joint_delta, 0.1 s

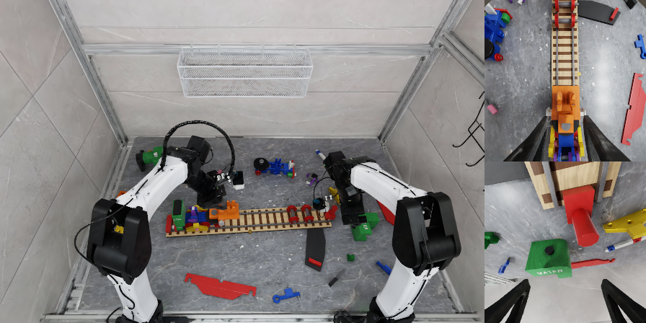R joints 12 105 76 -63 26 -72, 331 -310 98, 4 -44 -90, 99 -8 9, 93. L joints -17 102 83 -60 28 66, 334 118 153, 3 -50 -86, -100 -6 0, 46. Camera -120 65 888, 64 -1 -77, 0 -100 1

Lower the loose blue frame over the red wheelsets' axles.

R509525566490436622501
